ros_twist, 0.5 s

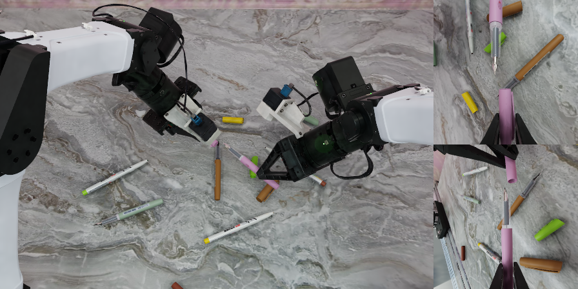R 259 -70 69, -4 73 -68, 56 -55 -62, 10. L 351 46 52, -9 -54 -84, -69 64 -33, 16. Camera -111 0 724, 54 2 -84, 2 -100 -1

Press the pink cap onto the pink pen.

right_twist: {linear: {x: 0.000, y: 0.000, z: 0.000}, angular: {x: 0.00, y: 0.00, z: 0.00}}
right_gripper: {position: 0.000}
left_twist: {linear: {x: -0.001, y: 0.000, z: -0.001}, angular: {x: 0.00, y: 0.00, z: 0.00}}
left_gripper: {position: 0.000}
